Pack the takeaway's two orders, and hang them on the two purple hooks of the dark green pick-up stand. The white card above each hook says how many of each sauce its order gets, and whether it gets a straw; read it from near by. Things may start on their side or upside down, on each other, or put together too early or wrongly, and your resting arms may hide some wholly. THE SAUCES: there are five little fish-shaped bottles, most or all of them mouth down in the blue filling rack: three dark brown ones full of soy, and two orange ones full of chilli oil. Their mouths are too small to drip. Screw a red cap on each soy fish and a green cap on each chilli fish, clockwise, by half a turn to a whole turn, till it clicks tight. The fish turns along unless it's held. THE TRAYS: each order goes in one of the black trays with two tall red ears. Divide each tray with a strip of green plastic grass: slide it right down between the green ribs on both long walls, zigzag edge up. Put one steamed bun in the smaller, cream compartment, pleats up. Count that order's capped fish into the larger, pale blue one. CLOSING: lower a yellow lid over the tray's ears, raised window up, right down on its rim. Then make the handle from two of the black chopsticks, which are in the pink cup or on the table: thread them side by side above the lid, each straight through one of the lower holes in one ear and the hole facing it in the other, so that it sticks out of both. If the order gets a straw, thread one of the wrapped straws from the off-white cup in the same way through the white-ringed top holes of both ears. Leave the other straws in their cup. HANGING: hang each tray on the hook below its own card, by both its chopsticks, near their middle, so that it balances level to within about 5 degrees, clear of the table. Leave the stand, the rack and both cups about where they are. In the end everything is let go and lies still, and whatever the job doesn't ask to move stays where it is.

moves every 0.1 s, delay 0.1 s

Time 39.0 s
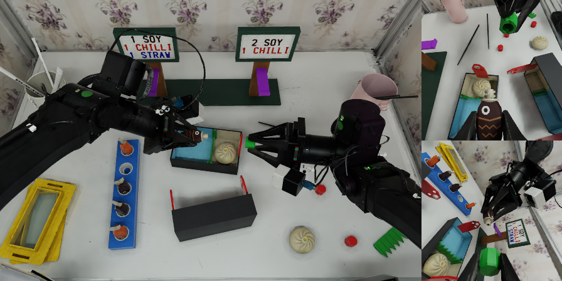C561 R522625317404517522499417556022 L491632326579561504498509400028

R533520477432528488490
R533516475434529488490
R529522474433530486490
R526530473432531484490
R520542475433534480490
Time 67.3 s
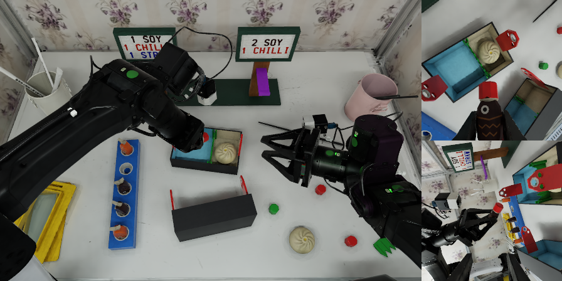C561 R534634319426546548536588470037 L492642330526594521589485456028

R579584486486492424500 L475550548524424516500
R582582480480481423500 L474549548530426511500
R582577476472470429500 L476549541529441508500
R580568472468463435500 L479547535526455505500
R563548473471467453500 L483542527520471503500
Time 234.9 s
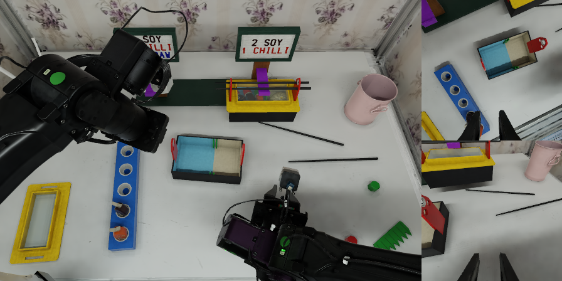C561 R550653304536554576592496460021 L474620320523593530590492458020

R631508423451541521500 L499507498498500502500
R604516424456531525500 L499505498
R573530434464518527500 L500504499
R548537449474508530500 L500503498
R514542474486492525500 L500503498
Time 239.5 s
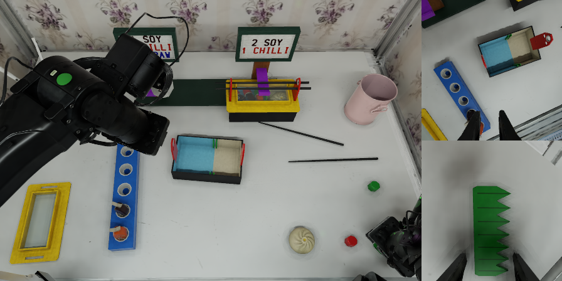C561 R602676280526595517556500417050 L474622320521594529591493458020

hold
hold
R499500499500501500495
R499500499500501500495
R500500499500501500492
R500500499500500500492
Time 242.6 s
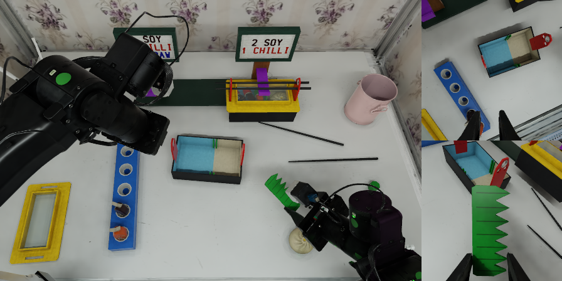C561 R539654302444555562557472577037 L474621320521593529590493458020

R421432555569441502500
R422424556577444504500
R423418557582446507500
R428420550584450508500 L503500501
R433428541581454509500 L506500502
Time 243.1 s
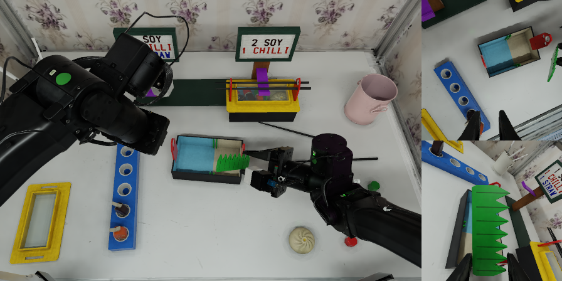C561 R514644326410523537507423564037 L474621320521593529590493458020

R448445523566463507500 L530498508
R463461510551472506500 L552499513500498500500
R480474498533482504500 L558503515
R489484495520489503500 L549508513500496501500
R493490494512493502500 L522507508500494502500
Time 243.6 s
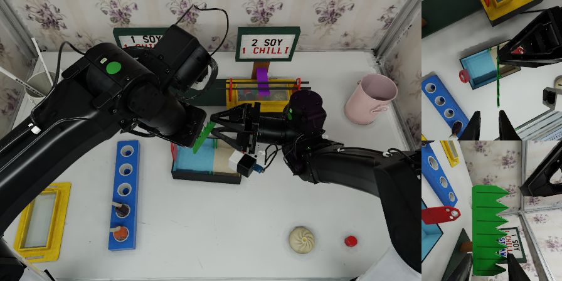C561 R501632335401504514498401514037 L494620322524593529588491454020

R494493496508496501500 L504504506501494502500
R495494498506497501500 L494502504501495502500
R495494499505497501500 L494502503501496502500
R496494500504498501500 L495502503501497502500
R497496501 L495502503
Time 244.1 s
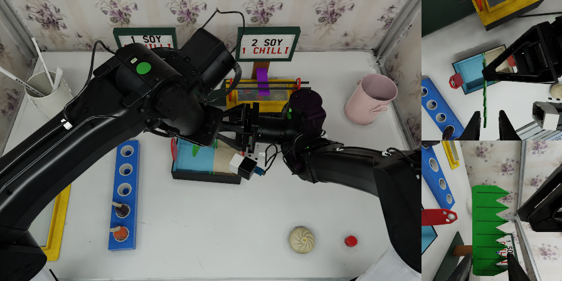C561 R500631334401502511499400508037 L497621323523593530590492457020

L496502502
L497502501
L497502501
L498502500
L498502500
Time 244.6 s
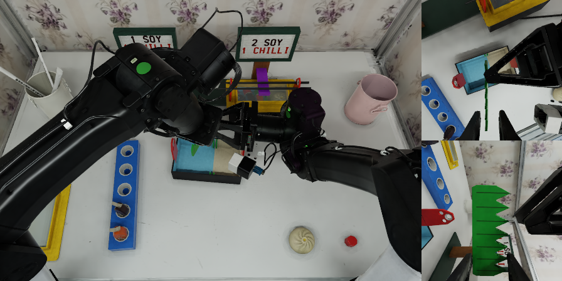C561 R499630334401502510499400506037 L496621324521593531591493459020

L498502500
hold
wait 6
L501505502499501500500
L502511505
L503515507
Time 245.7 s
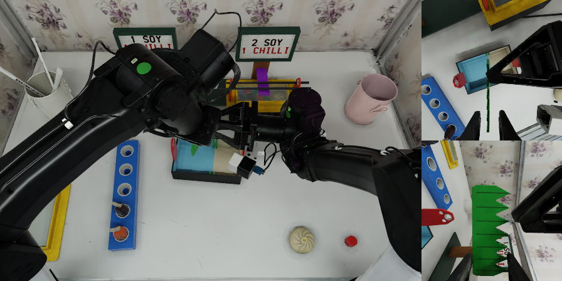C561 R499630334401502510499400506037 L495622324520593530591494459020

L506516508
L509514508
L510512508500502498500
L509512508500502498500
L508510507
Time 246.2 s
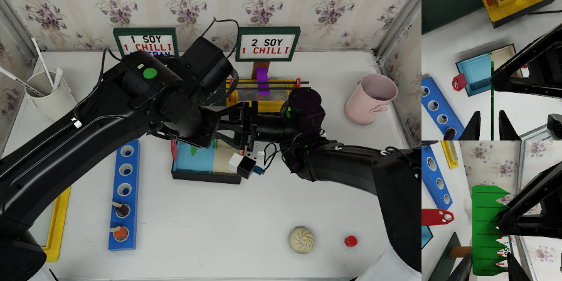C561 R499630334401502510499400506037 L495626326519593530591494460020

L508512506
L509512506
L509513506
L508512505
L507509504
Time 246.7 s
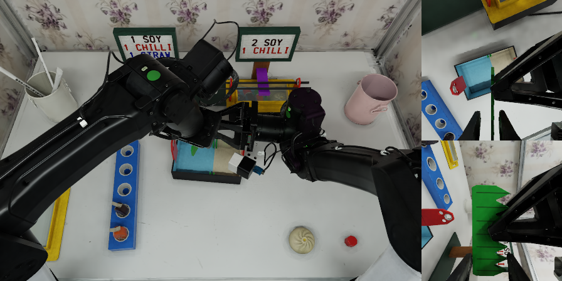C561 R499630334401502510499400506037 L496629327520593530591494459020

L507506504
L507506503
L506506503
L506506503
L505505502
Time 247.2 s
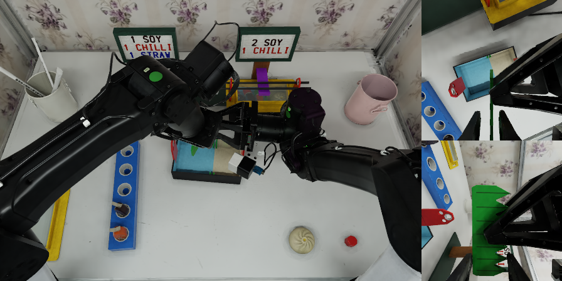C561 R499630334401502510499400506037 L496630327520593530591494459020

L504503502
L502501501
hold
hold
hold
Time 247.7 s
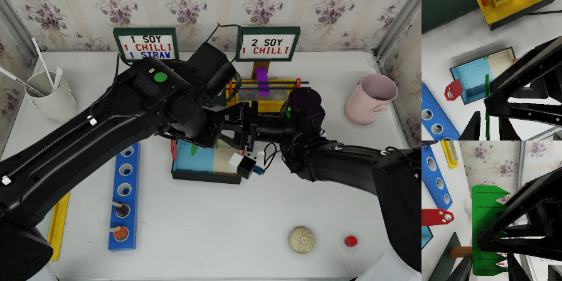C561 R499630334401502510499400507037 L497631328521593529591493458020

hold
L500499500500500500492
L500499500500500500492
L500499500500500500489
L500499500500500500491
L500499500500500500493
hold
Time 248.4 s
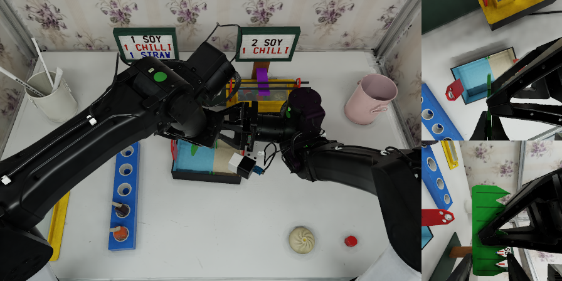C561 R499630334401502510499400507037 L497631328520593529591493458003

hold
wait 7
R500500500500500500516
R500500499500500500516
R500500500500500500510
hold
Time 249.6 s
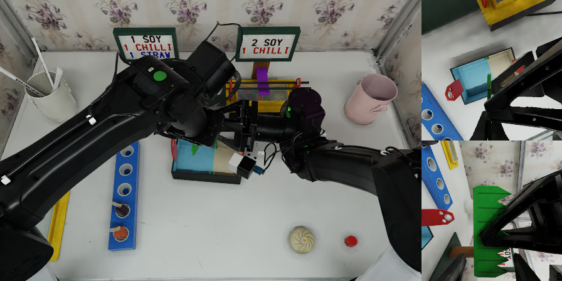C561 R499630334401502510499400507052 L497631328521593529591493458003

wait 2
R509500499
R518500498
R535502492495503499500 L502514502499495501499
R549504486490505498500 L505527505499490502499
R554506474479511496500 L510553510498480503499
R550510466469515494500 L513574513498472505499
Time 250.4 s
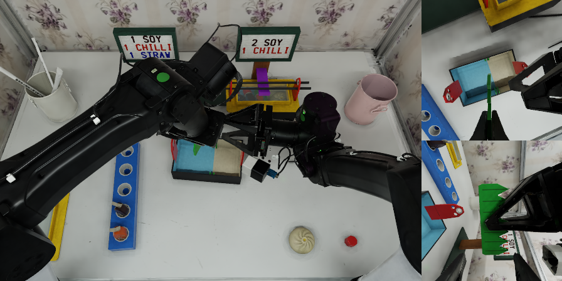C561 R511632332402505517498401516052 L499636329519594530593493464003

R546518459458519494500 L512574513499472505499
R546526460452522493500 L509563513501475503499
R547534461446524493500 L503535512503482501499
R549540461443526494500 L499515509504488499499
R548544457440526495500 L497504506504492500499
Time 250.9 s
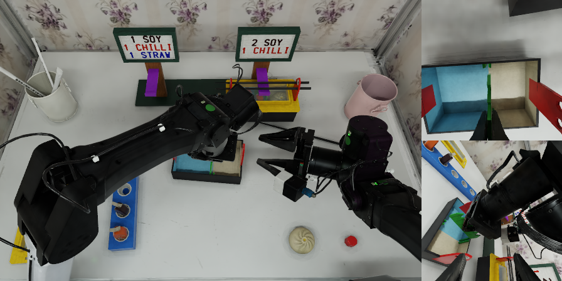C561 R529633317409522536503419558052 L503658332507595529599497487003

R546547452438525495500 L495503503503495501498
R541547449435526494500 L494502501502496502499
R536544447434526492500 L494503501501497502499
R529538446436529488500 L493503500501497502499
R525538445437533483500 L493503500501497502499
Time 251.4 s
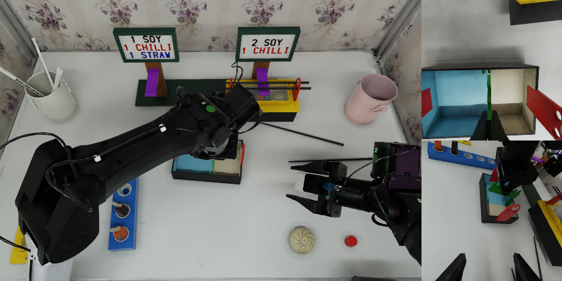C561 R544646303426556537526474593052 L504659333507595531599496489003

R522538445444540478500 L494502499501498502499
R522537447451545473500 L497499500
R525535452465550471500 L499497501
R529536458475555470500 L499497500
R529531468486549476500 L500497500
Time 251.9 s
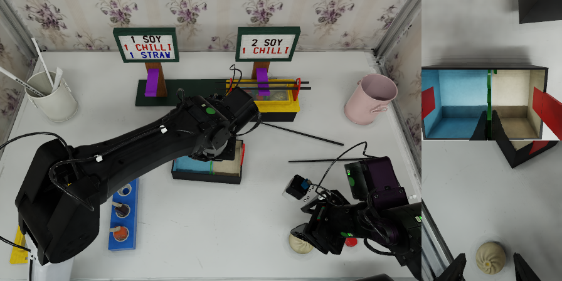C561 R547657283461589523562508578052 L502660333504595532600498491003

R528524480493543481500 L500498500
R524515493497532488500 L500497500
R518509498499522493500 L501497500
R513506500500513496500 L501497499
R509505498500507497500 L500497500
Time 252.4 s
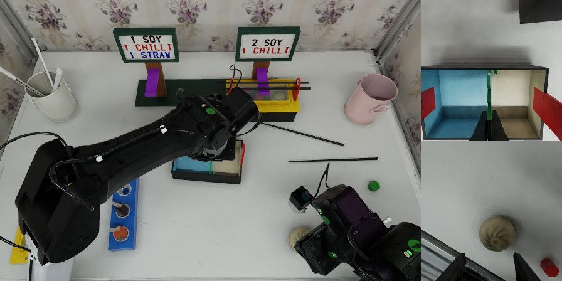C561 R552661279483595526586501552052 L502660333504595532600498491003

R506505497500503498500 L500498500
R505505497 L500498500
R504504497 L501498499
R502502498 L501498500
hold
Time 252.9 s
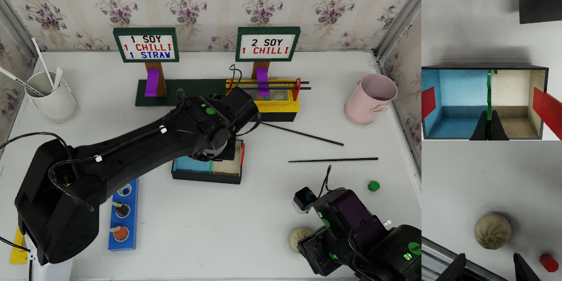C561 R554662278485595527587500549052 L502659333505595532600498491003

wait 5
L502500500
L503501499500502500498
L503501500
L503501500
L503501499
L503501499
L503501499
L502501500
hold
hold
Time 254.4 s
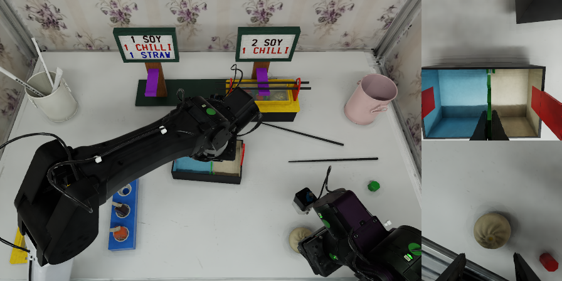C561 R554662278485595527587500549052 L503659333505594532599498490003

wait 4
L501502500
L501502500
L501503500
L501505500
L501508501
L501511502
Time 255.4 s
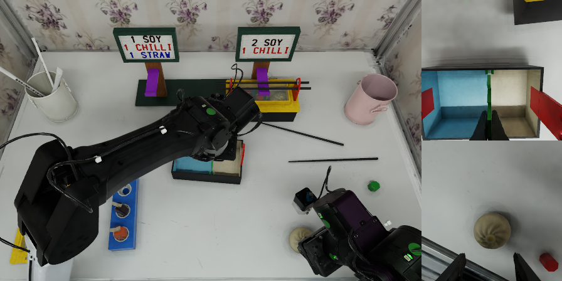C561 R554662278485595527587500549052 L503659333506594533599497489003

L500511501
L499514500
L498517500
L498520499
L497521498
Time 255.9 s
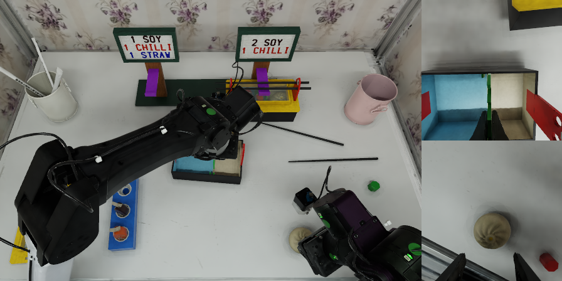C561 R554662278485595527587500549052 L505659334508594535599496489003

L496523496498500503499
L495521496498500503499
L494519496498500503499
L495515497498500503499
L495514497498500503499
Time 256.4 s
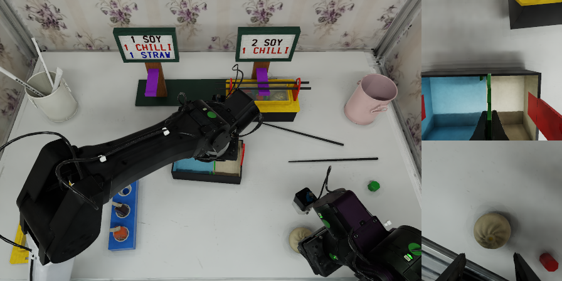C561 R554662278485595527587500549052 L505661335508593535599495489003

L495514496498500503499
L494514496498500503499
L495513496498500503499
L494512495497500503499
L495511493496500503499
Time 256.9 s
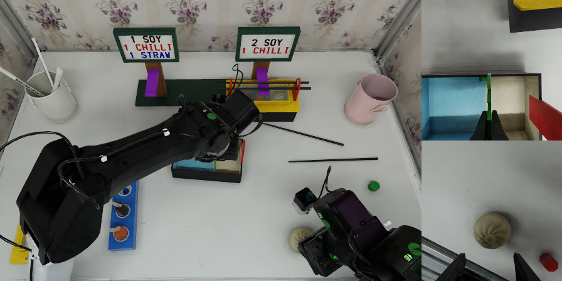C561 R554662278485595527587500549052 L505662336508593537599495490003

L495511493496500503499
L496510493496501503499
L495510494496500503499
L495510494496500503499
L495510494496500503499
L495509494496500503499
L495509494496500503499
L495509494496500503498
L495509494496500503499
L495509494496500503499
L495509494496500503499
L495509494496500503499
L495506494496500503499
L495502494496500503499
L495496495496500503499
L495489495496500503499
L496488496497500502499
L497486497
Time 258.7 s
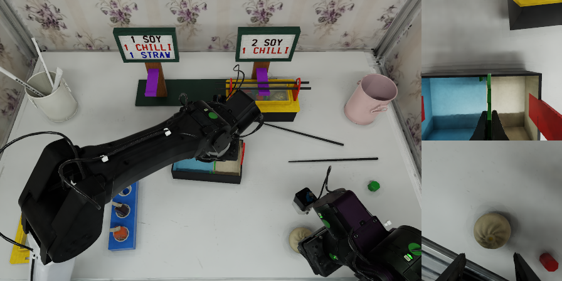C561 R554662278485595527587500549052 L504662334507594534599497489003

L498487499
L499487500
L500487501
L501487503
L502487503
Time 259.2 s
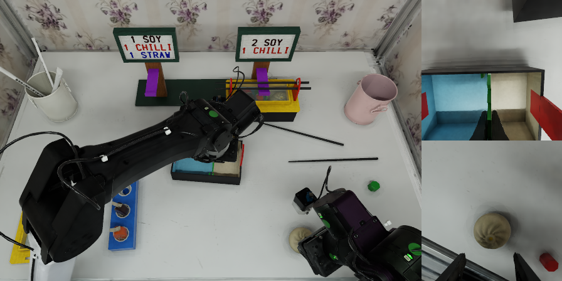C561 R554662278485595527587500549052 L504662333505594532599498489003

L502487503
L503487504
L504488506503500497499
L506487509505500496499
L507488510505500496499
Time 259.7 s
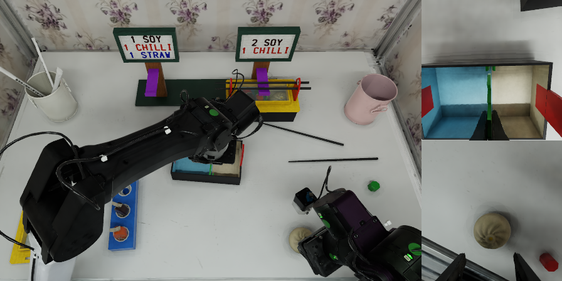C561 R554662278485595527587500549052 L502661331503596529599501488003

L506489509505500496499
L505490508504500497499
L502493505503500498499
L501494504
L499495503
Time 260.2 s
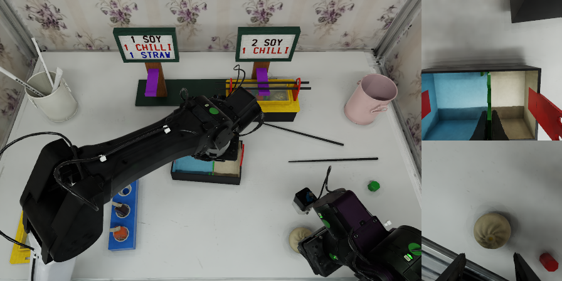C561 R554662278485595527587500549052 L504660333506595532599498488003

L499495502
L499496501
L499496501
L499496501
L499496500
L499496500
L499497500
hold
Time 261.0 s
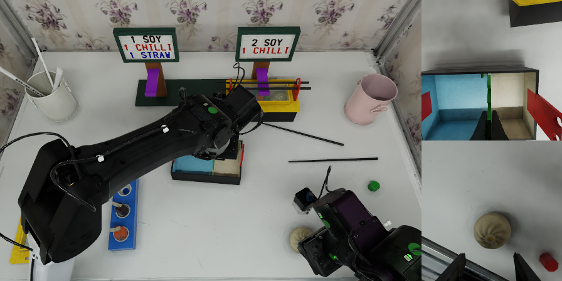C561 R554662278485595527587500549052 L504659334506594533599498488003

hold
L500502499
L500502499
L500502499
L500502499
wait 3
L499503499
L498503498
L497504496499499500499
L495506495
L495506495
L496504496
L499500498
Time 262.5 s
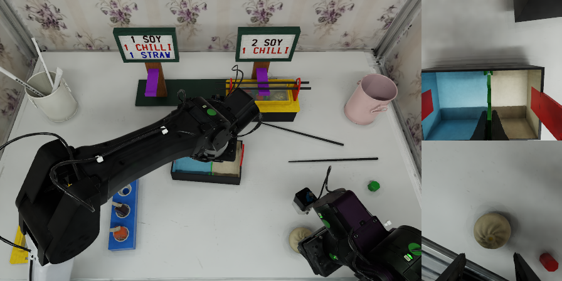C561 R554662278485595527587500549052 L503660333505595532599499488003

hold
hold
L499500498
L499500498
hold
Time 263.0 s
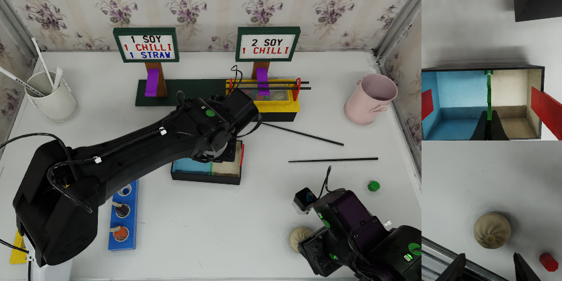C561 R554662278485595527587500549052 L502660332506594533599498489003

hold
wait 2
L500502500
L500504500
L500507501
L501509502499499500499
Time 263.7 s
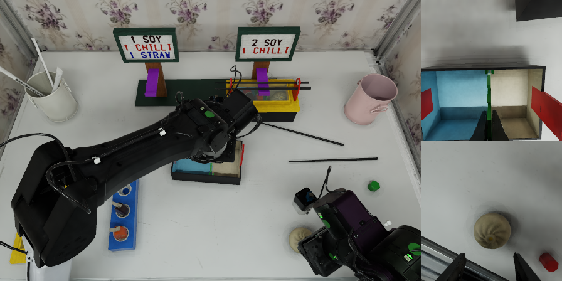C561 R554662278485595527587500549052 L502661332506594533599498489003

L501508502
L501510503
L500513503
L500514502499500501499
L499515501
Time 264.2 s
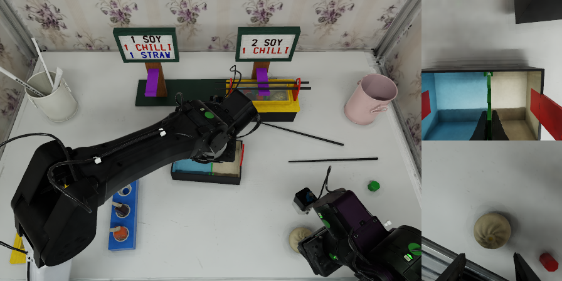C561 R554662278485595527587500549052 L503661333507594534599496490003

L499516501
L499514501
L499513501
L499513500
L499513500
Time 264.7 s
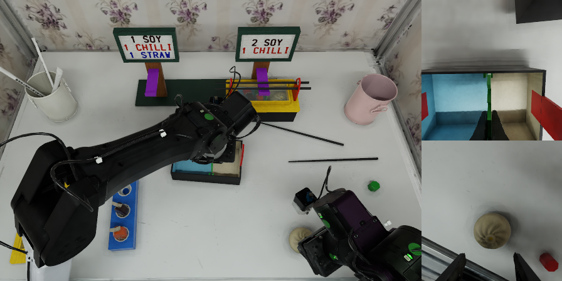C561 R554662278485595527587500549052 L503662333507594534599496490003

L499513500
L499512500
L499511500
L499508500
L500503500
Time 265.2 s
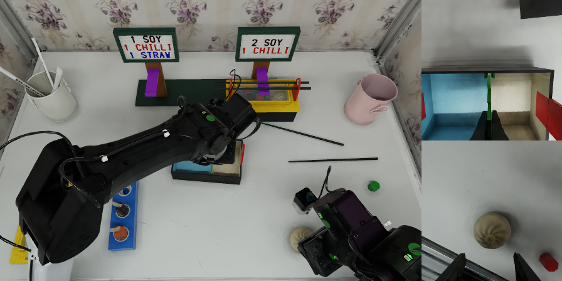C561 R554662278485595527587500549052 L503665333505594532599498490003

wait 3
L501501500502500500499
L500503500503500499499
L500509499505500499499
L500512499507500500498
L502504501507500499499
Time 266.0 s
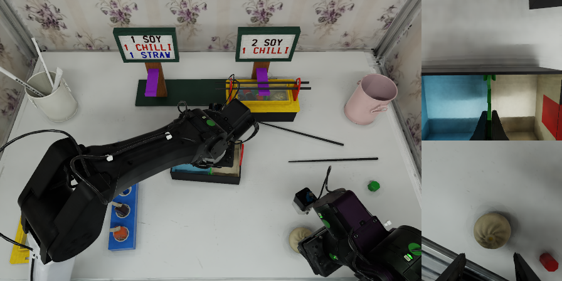C561 R554662278485595527587500549052 L501670333505594533600498490003

L504500502507500499499
L505498503507500498499
L505499502506500498499
L504500500506500499499
L504499500505500499499
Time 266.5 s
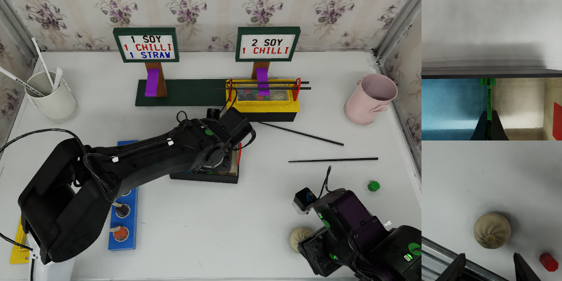C561 R554662278485595527587500549052 L501673334505592538600498491003

L503502498504500499499
L502504496
L502504495
L501504493
L501504493
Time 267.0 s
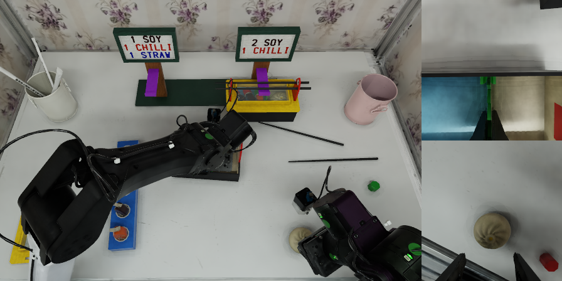C561 R554662278485595527587500549052 L502673335506591542600498491003

L501504493
L501504493
L501504493
L501504494
L501504494
L501504494
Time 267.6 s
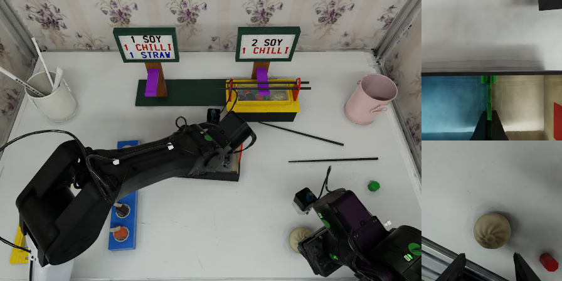C561 R554662278485595527587500549052 L502673335506590543600498491003

L501504494
L501504494
L501504494
L501504494
L501504494
L501504494498501500514
L501504494498501500513
L501503495498501500509
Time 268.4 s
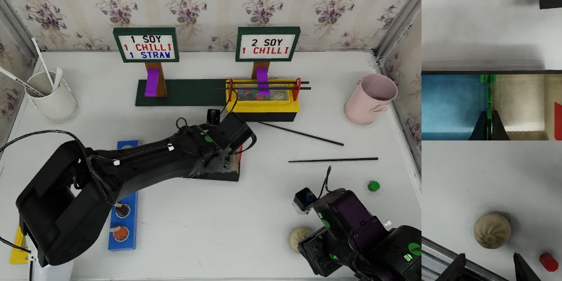C561 R554662278485595527587500549052 L501675333505591542600498491014

L502498501
L500497502
L500498503
L500489503
L500480504
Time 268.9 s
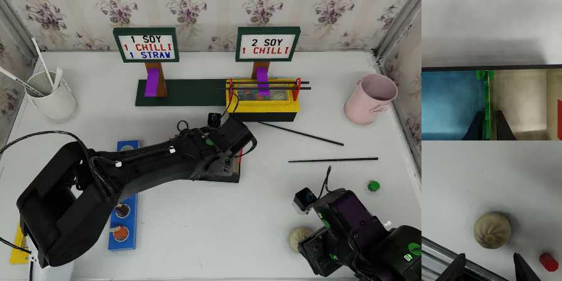C561 R554662278485595527587500549052 L502675332506591541600498490014

L500463506502500500500
L501448508503499499500
L500447507504499498500
L499451505504499498500
L497464503504499499500
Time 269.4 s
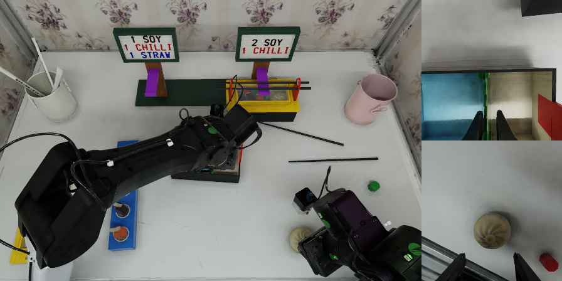C561 R554662278485595527587500549052 L503665333505591540600498490014

L497474504504499499500
L497480504504499499500
L498480505504499498500
L500480506505499498500
L500480507505499497500
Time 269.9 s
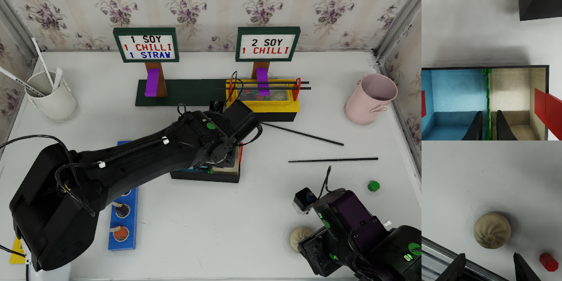C561 R554662278485595527587500549052 L502663332504592539600500490014

L500481507505499497500
L500484506504499498500
L500491506503499499500
L499498504
L498503502
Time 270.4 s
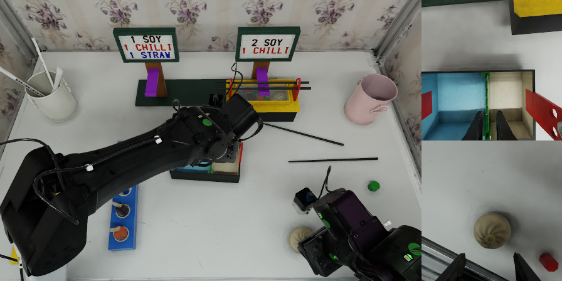C561 R554662278485595527587500549052 L503658334507590543600497491014

L498503501
L499503500
L500503500
L500503499
L500503499
L500503499
L500503499
L500503499
L500503499
R499498503495508499525 L492493494498495499519
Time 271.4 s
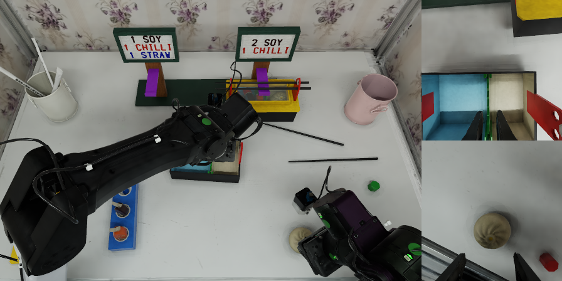C561 R554662278485595527587500549052 L502658334506590543600497491014

R498495505489515498525 L483483488495490497519
R497494509478530495514 L465469476491479494511
R496494511471541493500 L450454466488470490500
R498498508473541493500 L436460454485459487500
R500500502478536494500 L427478444481452487500
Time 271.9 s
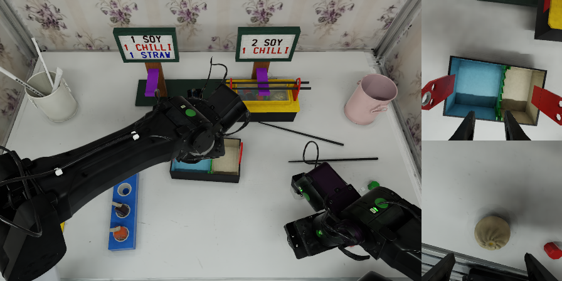C561 R551663283498600503598501520077 L490646330504592539598488518033

R502497496487523496500 L423499436477447488500
R503496494492514498500 L424509434475445488500
R504496494495508498500 L428516436476444489500
R504497495496505498500 L432520439478444489500
R504497496497504498500 L448523448481454491500
